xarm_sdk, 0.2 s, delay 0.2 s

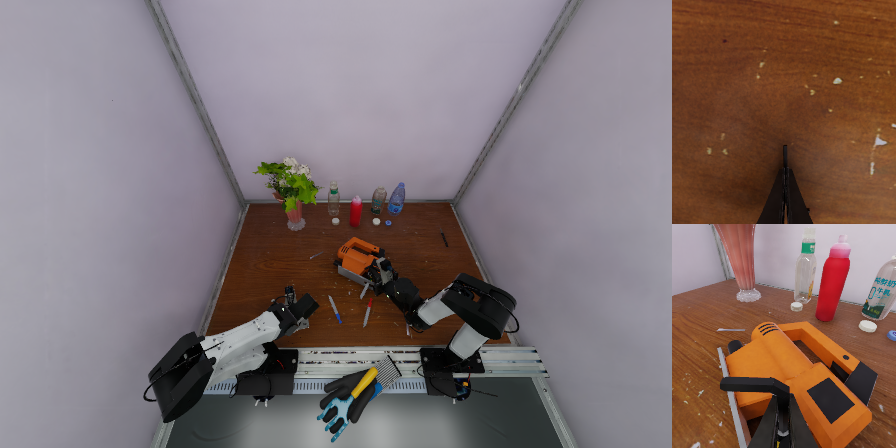R 299 -65 98, 83 50 -24, 52 -86 0, 8. L 139 233 14, 34 7 -94, 22 -98 0, 2. Camera -116 87 895, 63 -1 -78, -1 -100 1
right.set_servo_cartesian([298.5, -65.3, 98.1, 179.3, -76.3, 31.7])
right.set_gripper_position(73)
left.set_servo_cartesian([138.8, 233.3, 14.2, 179.9, -20.6, 12.5])
left.set_gripper_position(15)

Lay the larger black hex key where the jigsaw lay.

right.set_servo_cartesian([298.6, -65.2, 102.8, 179.5, -76.5, 31.5])
right.set_gripper_position(0)
left.set_servo_cartesian([134.8, 235.9, 40.4, 180.8, -19.6, 11.8])
left.set_gripper_position(0)
